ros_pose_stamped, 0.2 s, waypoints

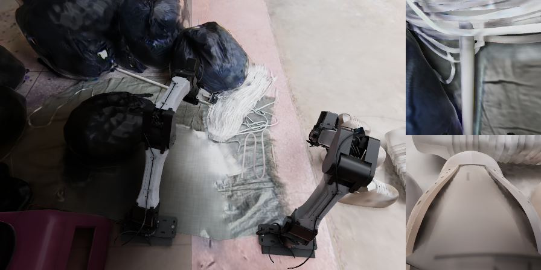R 351 -523 67, 3 -88 -48, -100 -3 0, 82. L 573 123 77, 43 -17 -89, -83 32 -46, 43. Camera -110 49 844, 53 3 -85, 8 -100 1
right_pose: {position: {x: 0.3510, y: -0.5229, z: 0.0669}, orientation: {x: 0.618, y: -0.597, z: 0.369, w: 0.356}}
right_gripper: {position: 0.0820}
left_pose: {position: {x: 0.5731, y: 0.1229, z: 0.0773}, orientation: {x: -0.550, y: 0.801, z: -0.196, w: 0.133}}
left_gripper: {position: 0.0426}

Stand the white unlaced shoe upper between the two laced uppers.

right_pose: {position: {x: 0.3445, y: -0.5258, z: 0.0547}, orientation: {x: 0.620, y: -0.606, z: 0.345, w: 0.360}}
right_gripper: {position: 0.0503}
left_pose: {position: {x: 0.5718, y: 0.1247, z: 0.0692}, orientation: {x: -0.544, y: 0.806, z: -0.192, w: 0.130}}
left_gripper: {position: 0.0418}
